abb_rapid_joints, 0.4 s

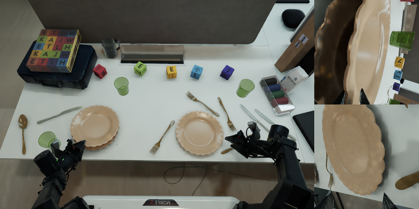R joints -26 85 51 -48 -48 7, 290 -293 88, 37 64 -67, -33 -59 -74, 50. L joints 35 68 14 12 47 -56, 276 348 53, 83 -29 -48, 46 -15 88, 12. Camera -2 4 958, 47 2 -88, 3 -100 -1
T_ROB_R: MoveAbsJ [-26.2,85.0,51.3,-48.2,-48.3,7.0], vmax, fine, tool0;
T_ROB_R: g_MoveTo 50.1;
T_ROB_L: MoveAbsJ [34.9,67.5,13.7,11.9,46.9,-56.1], vmax, fine, tool0;
T_ROB_L: g_MoveTo 12.5;

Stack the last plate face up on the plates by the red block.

T_ROB_R: MoveAbsJ [-20.1,92.4,44.7,-28.0,-47.0,15.7], vmax, fine, tool0;
T_ROB_R: g_MoveTo 49.5;
T_ROB_L: MoveAbsJ [24.6,69.1,28.6,-15.6,28.4,-53.5], vmax, fine, tool0;
T_ROB_L: g_MoveTo 36.4;
